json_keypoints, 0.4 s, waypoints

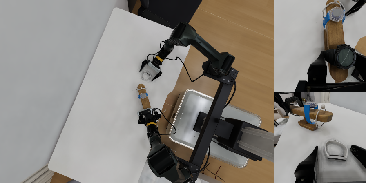R 350 -152 17, 25 86 -45, 96 -29 -1, 99. L 253 80 77, 28 -44 -85, -78 -62 6, 69. Camera 343 37 1107, 2 -5 -100, -92 -38 0
{"right": {"points": [319.9, -255.1, 71.0, 292.9, -135.3, 17.4, 407.3, -169.7, 15.9]}, "left": {"points": [219.1, 133.1, 179.6, 218.4, 52.7, 80.0, 288.1, 107.7, 74.8]}}

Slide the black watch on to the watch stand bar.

{"right": {"points": [321.2, -252.7, 70.6, 294.0, -132.9, 16.7, 408.8, -167.0, 16.2]}, "left": {"points": [225.9, 121.3, 169.9, 240.0, 53.8, 68.8, 277.6, 83.7, 65.5]}}
